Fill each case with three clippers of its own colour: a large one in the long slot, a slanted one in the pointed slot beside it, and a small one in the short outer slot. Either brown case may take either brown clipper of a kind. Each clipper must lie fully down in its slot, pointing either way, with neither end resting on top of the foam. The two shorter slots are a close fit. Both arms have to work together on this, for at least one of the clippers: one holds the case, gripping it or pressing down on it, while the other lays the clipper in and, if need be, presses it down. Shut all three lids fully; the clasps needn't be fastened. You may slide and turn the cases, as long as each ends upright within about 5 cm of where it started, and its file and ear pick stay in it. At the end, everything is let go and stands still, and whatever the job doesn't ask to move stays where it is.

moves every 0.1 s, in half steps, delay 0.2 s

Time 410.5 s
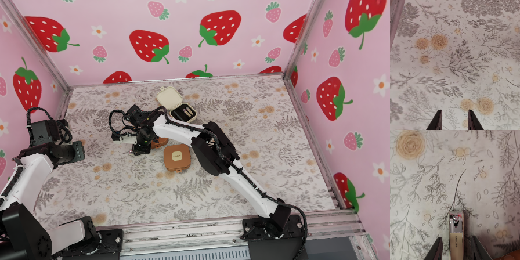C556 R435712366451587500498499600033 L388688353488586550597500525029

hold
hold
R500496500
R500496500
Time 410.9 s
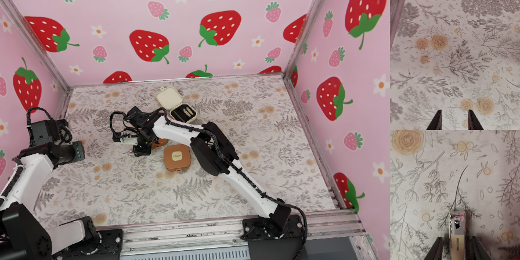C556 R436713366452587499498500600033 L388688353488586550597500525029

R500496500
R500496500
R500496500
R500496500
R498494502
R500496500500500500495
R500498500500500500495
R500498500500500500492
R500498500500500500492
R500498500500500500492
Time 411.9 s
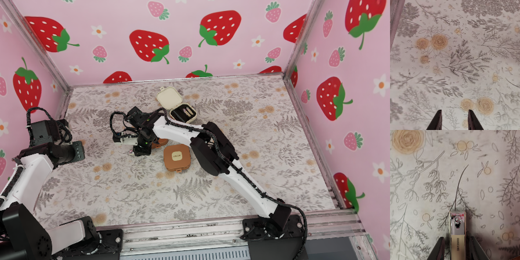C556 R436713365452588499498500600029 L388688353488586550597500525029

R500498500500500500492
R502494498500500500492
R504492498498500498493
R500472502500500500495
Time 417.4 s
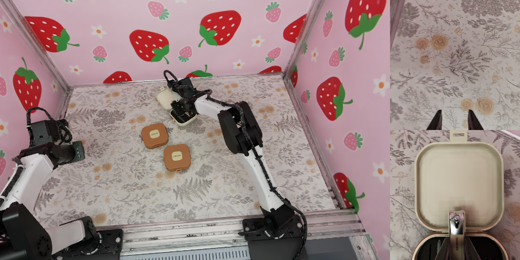C556 R476708423458574553579500562016 L388688353487586550597500525029

R505506490
R504502492
R504502492
R504502494
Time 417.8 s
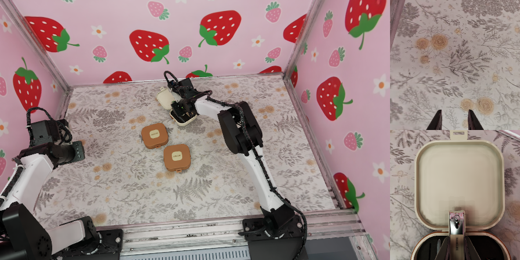C556 R476709423458574553579500562016 L388688353487586550597500525029

R504502494
R504502494
R502502494
hold
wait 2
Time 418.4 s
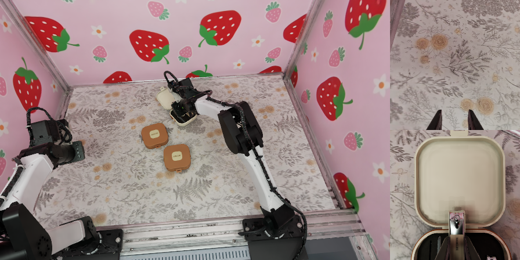C556 R477709422459575552579500562016 L388688353487586550597500525029

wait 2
R498500500
R496498498
R496498498
R494498496
R494496496
R496496496
R500494494
R502492492
R504492492
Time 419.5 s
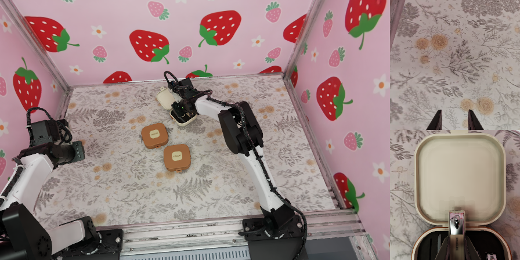C556 R477709422459575552579500562016 L388688353487586550597500525029

R506488496
R506488498
R506486500506500502500
R504486500508500502500
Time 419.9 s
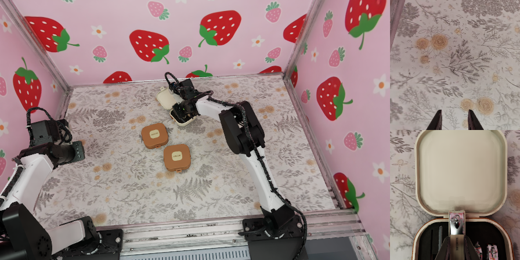C556 R478709420460577550579500562016 L388688353487586550597500525029

R502486500508500502500
R502484502508500504500
R502484502508500504500
R502484502508500504500
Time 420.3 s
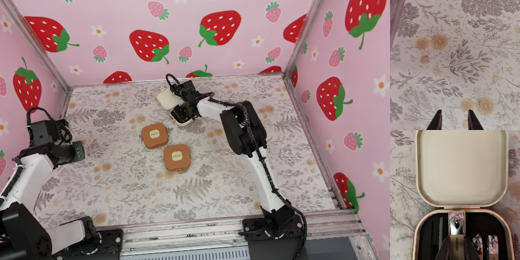C556 R480710418461577550579500562016 L388688353487586550597500525029

R502484502508500504500
R500484502508500504500
R500482502508500504500
R502484504508500504500
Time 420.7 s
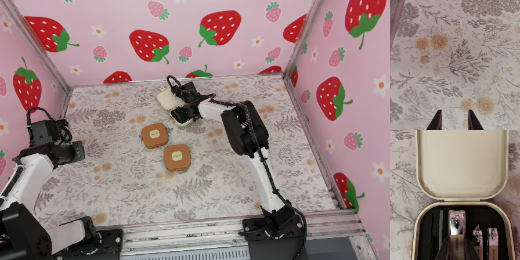C556 R481710415461577550579500562016 L388688353487586550597500525029

R504486504508500504500
R500486508508498504500
R497486510508498504500
R495486512508498504500
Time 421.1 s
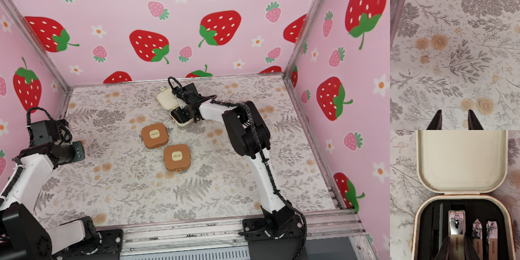C556 R482710414461578550579500561016 L388688353487586550597500525029

R495486512506500504500
R495486512506500504500
R495484512506500504500
R495486512506498504500
R495486512506500504500
R495486512506500504500
R495486512506500502500
R495486510506500502500
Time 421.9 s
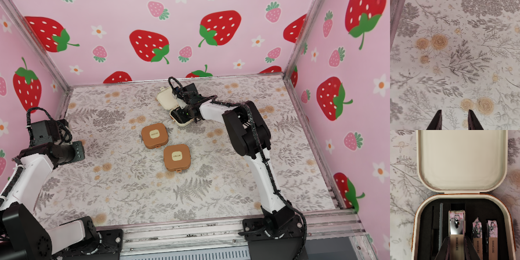C556 R482710414461577550579500562016 L388688353487586550597500525029

R493486510506498502500
R494488508506498502500
R494488506
R496490504
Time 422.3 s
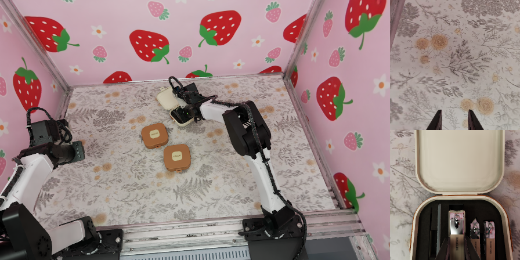C556 R483710414461577550579500561016 L388688353487586550597500525029

R496494502
R498494502
R498494502
R498494502
R498494502
R498496502
R498496502
R498496502
R498496502
R498496502
R498496500
hold
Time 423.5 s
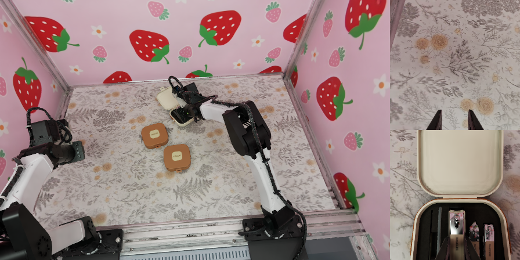C556 R482709415460576551579500562016 L388688353487586550597500525029

hold
hold
R500498500500500500514 L507496520504498502500
R500498500500502500506 L514492543508498502500
L541490584514510503500
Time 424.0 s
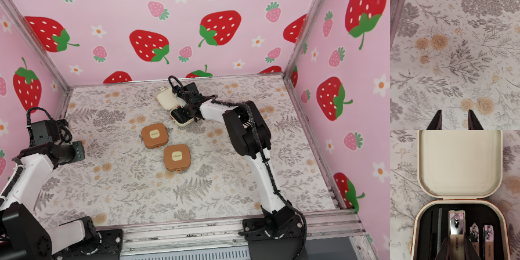C556 R482709415460576552578500562018 L388688353487585550597500525029

R502498500 L567488620520522503500
R504496500 L588482647528536504495
R504494500 L599480660534546502495
R502494498 L603484658538556500492
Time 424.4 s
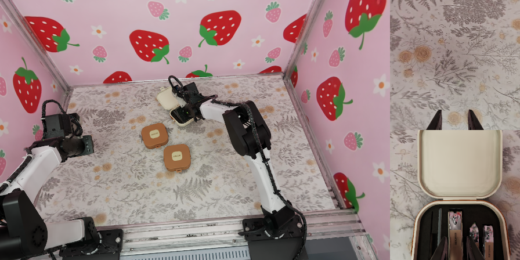C556 R482709415460576552578499562023 L394689360490585552598500518029

R502496498 L612488654540568498492
R502496498 L618492647540576494492
R502496498 L622494641540584492492
R504498498498500498495 L625500633541588488493
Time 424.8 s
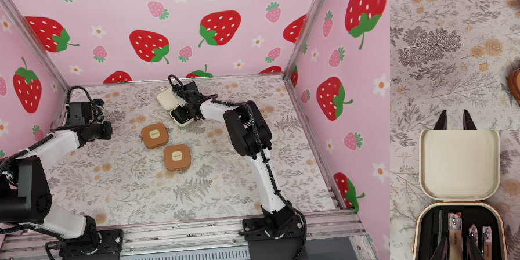C556 R482708416459575552579499562023 L409691382504578562600500493019

R504500496496500498495 L627506625539590484495
R504504492498500498492 L623512621537590480495
R503508490498500500492 L620514619535588478495
R505516486498500500493 L605530620529574482500
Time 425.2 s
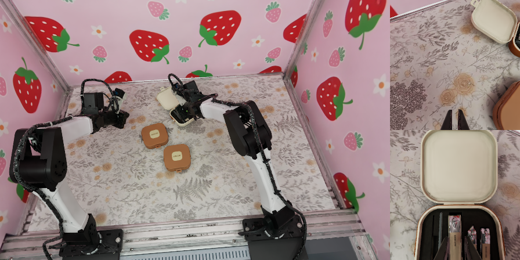C556 R481706416459574553579499562017 L426696405537567565588498452006

R507524482496500500495 L593546619525560485500
R507536480494500498495 L583556589515548487500
R507542480492500496495 L575564558509542488500
R507542482494500496500 L557552521501530490500
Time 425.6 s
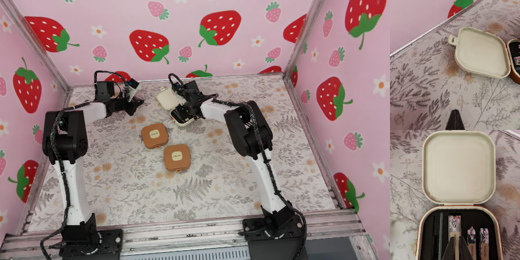C556 R482706416458573554579499562004 L439702428561554559569502427000

R511544483494502496500 L540538504500522492500
R511546483492502496500 L529522492498516494500
R511542485494502496500 L522512493500512494500
R511536489494502498506 L520512493498510496500
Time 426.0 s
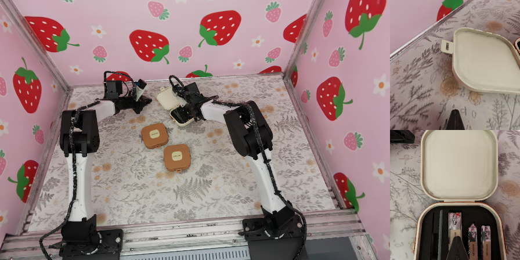C556 R482707415458573554579499562000 L444709434568551553560502420000

R511536487494502498500 L518514493498508496500
R509534486492502496500 L518514493498508496500
R507534486492502496500 L518514493498508496500
R509532486492502496500 L516514495498508496500
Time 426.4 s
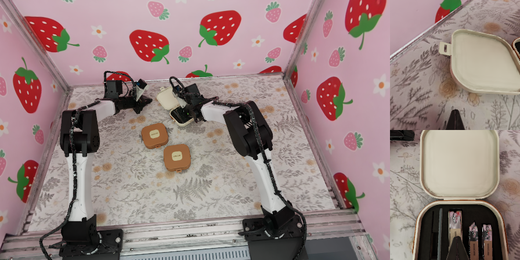C556 R482708415458573554579499562000 L445709434569550552559502419000

R509532488492502496500 L512510497498506498500
R509528490494502498500 L506506496
R506522494
R504520494
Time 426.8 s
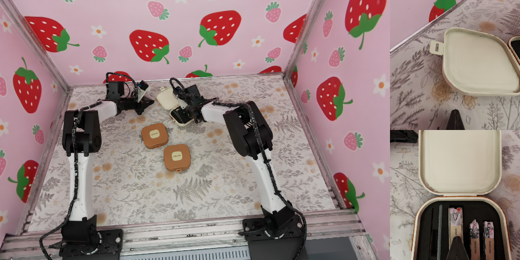C556 R483709414459574553579499562000 L447711433572549549556500417000

R500512498
R500510500
R500510500
R500510500
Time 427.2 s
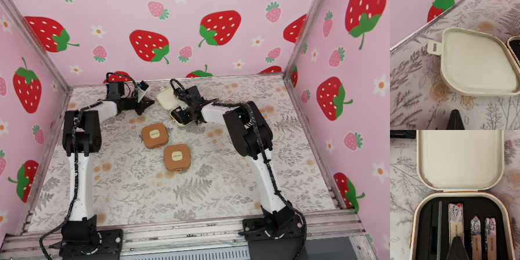C556 R483711413459575553579500561000 L447711433572549549556500417000

R500510500
R502510500
R502510498
R500510498
R500510496
R502508496
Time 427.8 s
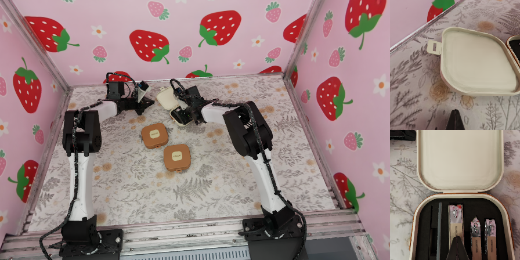C556 R483711414459574553579500561000 L447711433572549548556500417000

R504510496
R502508496 L504500504
R502508496 L508500508
R502508496 L515502515
R502508496 L525508521
R502508496 L529516520
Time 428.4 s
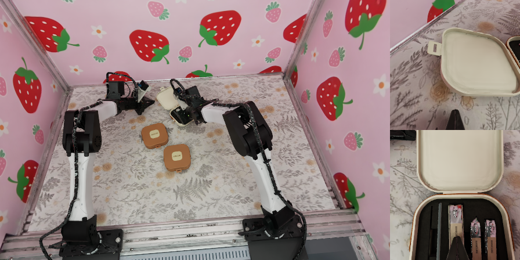C556 R483711414459574553579500561000 L447710433572549549556500417000

R502508496 L529524516
R502508496 L521524511494496502500
R502508496 L516516509
R502508496 L512510507
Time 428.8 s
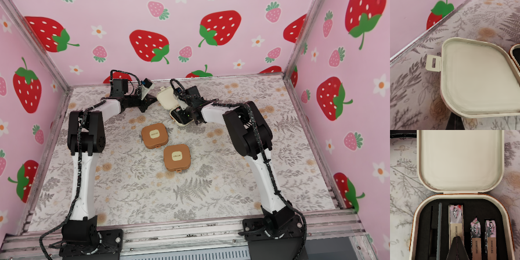C556 R483711414459574553579500561000 L451710436573548549554502416000

R502508496 L510506507
R502508496 L510506505
R502506496 L510506503498500498500
R502506496 L512500503
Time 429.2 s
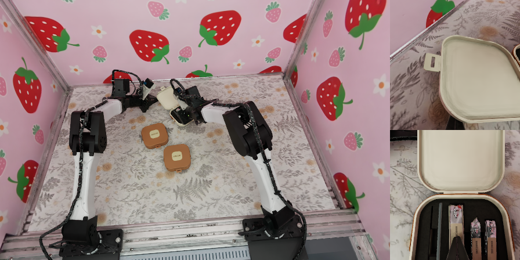C556 R483711414459574553579500561000 L452711437572549549555501417000

R502506496 L516494503498502496500
R502506496 L520482505500506494500
R502506496 L522470507505510490500
R502506496 L526458507509514482500
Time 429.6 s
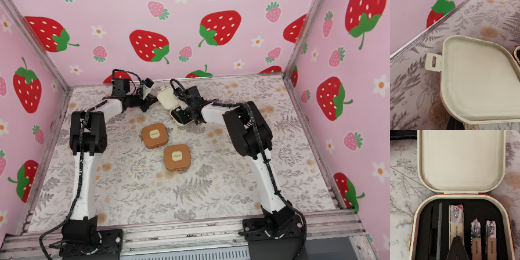C556 R483711414459574553579500561000 L452711437572549549555501417000

R502506496 L526450503513518477500
R502506496 L520454495511516477500
R502506496 L515456491511514479500
R502506496 L515458483509514482500
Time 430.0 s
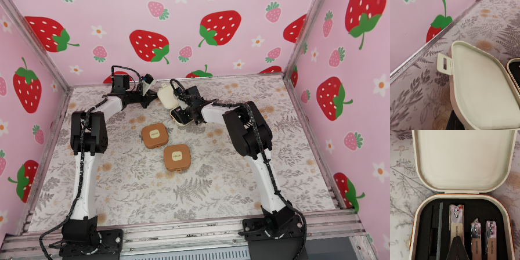C556 R483711414459574554579500561000 L454705439576544547552501415000

R502504496 L515458477507514482500
R500504498 L515454477507514486500
R500504498 L513446481509512488500
R500504498 L509442488510508493500
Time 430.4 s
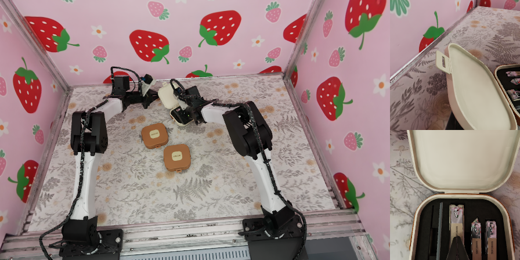C556 R483711414459574554579500561000 L457704437583536543546499411000

R502504498 L506444492508506494500
L504446496508504494500
L504446498508504494500
R500504498 L504446498508504494500
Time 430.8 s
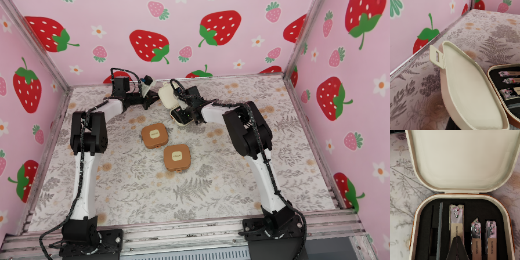C556 R483711414459574554579500561000 L458703435585534541544498410000

R500504498 L504446498508504496500
L504452500508502496500
L502464500506500498500
L500486498
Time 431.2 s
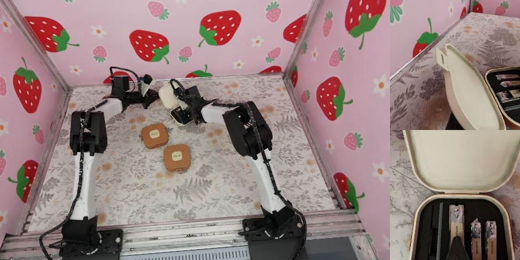C556 R483711414459574554579500561000 L458700435586532540543499410000

L500508498
L500520498
L500518498
L500518500
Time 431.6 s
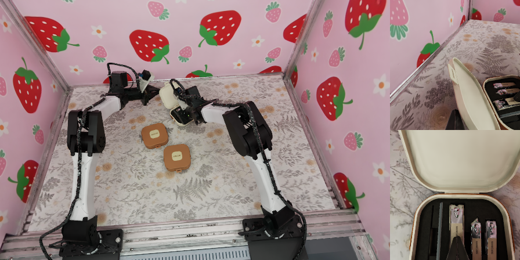C556 R483711414459574554579500561000 L459694435586530541542502409000

L500518500
R500504498 L500514500
L500514500
L500514500
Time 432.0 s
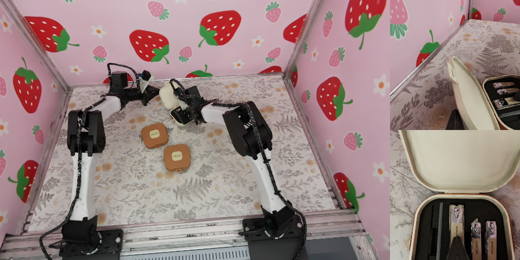C556 R483711414459574554579500561000 L459695435586530541542501409000

L500514500
R500498496496500498500 L502502498500500500500
R502494494 L504492496504502498500
R502474496 L509478486504502496500
R502454498 L513462481506502496500
R516422493502504500514 L524446465506500500500
R527392489508508502506 L532420460510498503500
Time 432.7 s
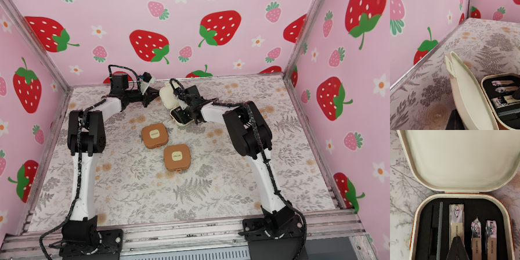C556 R483711414459575553579500561000 L459696434586530540542500409000

R562376467510518505500 L541416452509496511500
R589360455514526507500 L549426451507496516500
R607354450518536509516 L547456449503492524500
R621364453520542509516 L541488448494490530500
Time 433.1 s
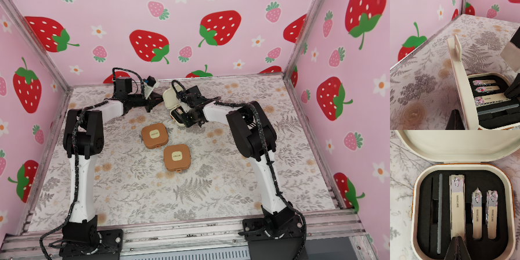C556 R490711405466583545580501559002 L465695424586535538542497409000

R621380455520544509517 L533518448490484537500
R619390453522542509509 L529536452488480541500
R613396458524540509508 L525546451486478541500
R610400460527538512500 L523548455484478539500
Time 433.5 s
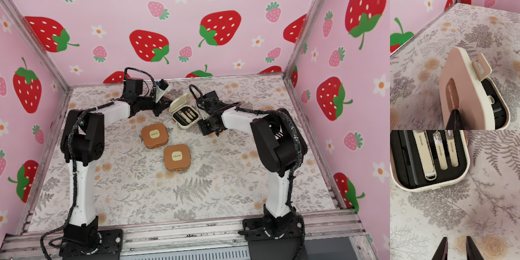C556 R512705389479588543590500544024 L475695415579547538545498410000

R606412466528536510500 L518542465486482531500
R606426466526534507500 L515532475489486523500
R581434484526528507500 L503520488493488516500
R558438499526520507500 L492518498495488514500
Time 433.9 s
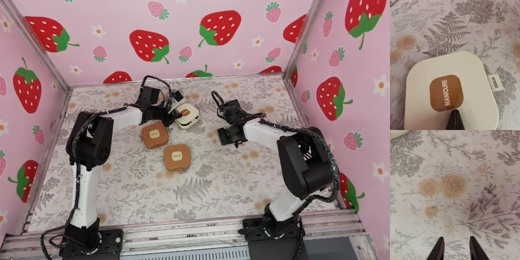C556 R532703374489590541596499527029 L483705406567564537549499413000

R525436521530512508500 L486514501497490510500
R506432536534506508500 L484512501498492508500
R496428544536504508500 L486510501498494506500
R493426548535502510500 L486510501498494506500
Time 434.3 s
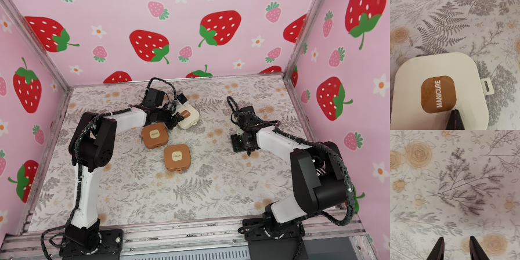C556 R543704367494592538598499518029 L484707404563568538552499414000

R493426548535502510500 L486510501498494506500
R491426550537502510500 L486510501498494506500
R489430547536502508500 L486510501498494506500
R490444541530502508500 L488510499498496504500
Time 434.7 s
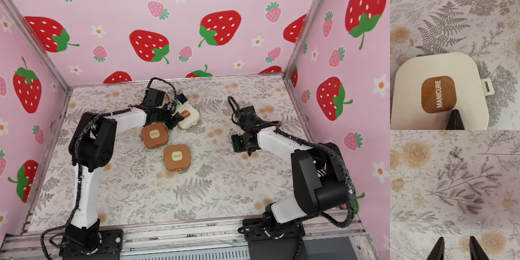C556 R543704367495592538599499517029 L484707404563568538552499415000

R492464532520502505500 L488510499498496504500
R495478522512502503500 L488510499498496504500
R497488514508500500500 L490508497498496504500
R500490508 L492508498
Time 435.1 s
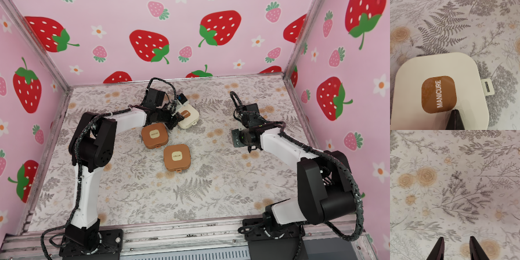C556 R542697371492587549599500517029 L484707404563568538552499415000

R500492506 L494508496
R500494502 L494508496
L494508496
L494508496
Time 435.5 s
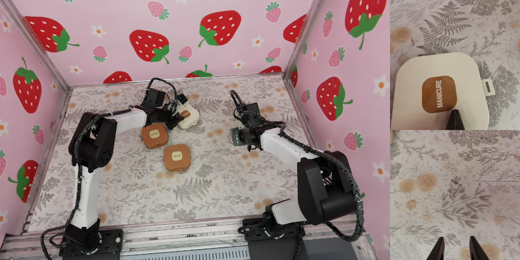C556 R542695372492585552599500516029 L484707404562568539553500415000

L494508496
L494508496
L496508498
L496506498
L496506498
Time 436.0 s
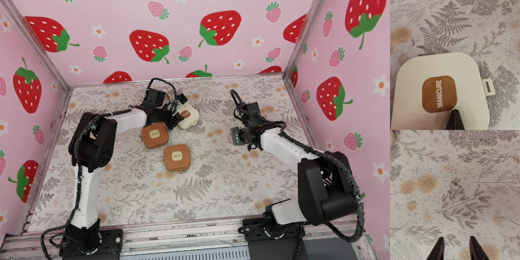C556 R542695373492585552599500516029 L484707404562568539553501415000

L496506498
L496506498
L496506498
L496506498
L496506498
L496506498
L496506498
L496506498
L496500496
L496494494496500502500
L493474490
L491456485498502502500
L481428483502502498500
L475402485510504495500
L469392480515506491500
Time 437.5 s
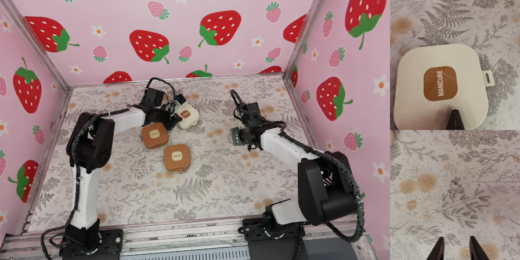C556 R542695373492585552599500516029 L480707402558572537555499417000

L471378486521508487500
L488378497525512483500
L504386506527514481500
L525404515527516481500
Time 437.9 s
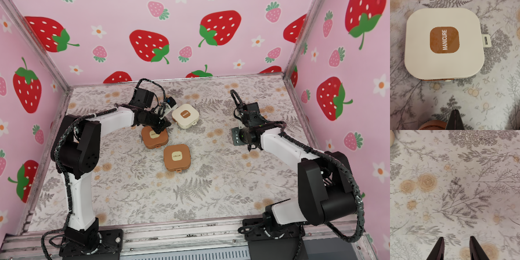C556 R542695373492585552599500516029 L468704394552579533559495420000

L537416518527516481500
L545418525527516479500
L544416529529516480500
L546414531529514478500
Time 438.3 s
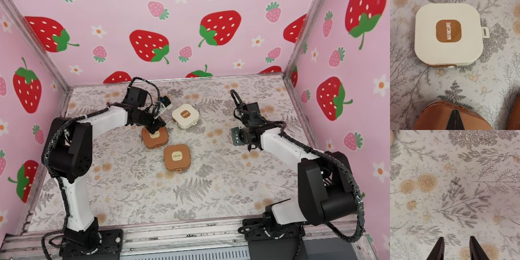C556 R542695373492585552599500516029 L465701392551580533560495420000

L546414531531514478500
L542416532529512480500
L534428532527510481500
L527448528521508487500
